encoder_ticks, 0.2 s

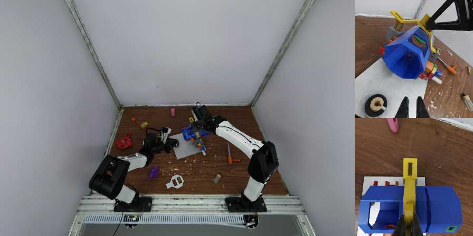R joints 35 103 91 -41 11 13, 404 -55 189, 57 17 -80, 31 -95 1, 8. L joints -21 87 30 36 36 -14, 325 74 135, 49 -82 -29, -70 -57 42, 12. Camera -130 49 910, 64 2 -77, 0 -100 -2
2446,3222,3084,1576,2177,2201,8,1810,3038,2387,2457,2455,1892,12

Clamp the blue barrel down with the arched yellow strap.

2451,3188,3030,1593,2175,2201,0,1810,3038,2387,2457,2455,1892,11
